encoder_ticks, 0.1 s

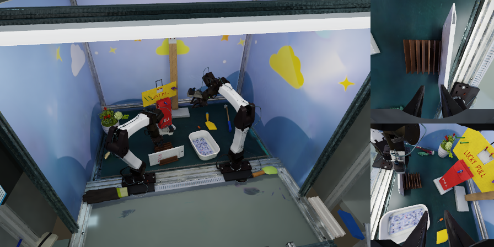R joints 23 88 103 -71 -34 -62, 280 -73 331, 20 70 -69, 96 -1 28, 33. L joints -37 67 58 -71 8 39, 152 158 144, 6 -21 -98, -97 -24 0, 32. Camera -795 143 1051, 77 -12 -62, -15 -99 0
2314,3049,3219,1236,1658,1338,33,1626,2815,2703,1240,2140,2488,32

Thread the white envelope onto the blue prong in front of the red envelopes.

2314,3049,3219,1236,1658,1338,33,1555,2830,2711,1215,2097,2409,32
